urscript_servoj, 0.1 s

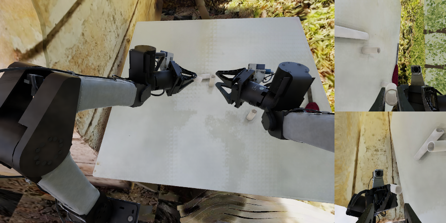R joints 5 102 44 39 -48 77, 418 -65 141, 56 80 -21, -14 -16 -98, 44. L joints -12 107 55 25 42 -64, 436 21 121, 50 -80 -34, 8 -35 93, 17. Camera 58 3 553, 47 16 -87, 18 -98 -8
servoj([0.0925, 1.7740, 0.7691, 0.6809, -0.8442, 1.3483]) # right
rq_move(133) # right
servoj([-0.2100, 1.8637, 0.9534, 0.4307, 0.7411, -1.1172]) # left
rq_move(207) # left

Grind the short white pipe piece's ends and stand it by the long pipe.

servoj([0.0278, 1.6601, 0.8446, 0.3454, -0.8612, 0.9968]) # right
rq_move(134) # right
servoj([-0.1962, 1.8475, 1.0960, 0.1724, 0.7089, -0.7723]) # left
rq_move(228) # left
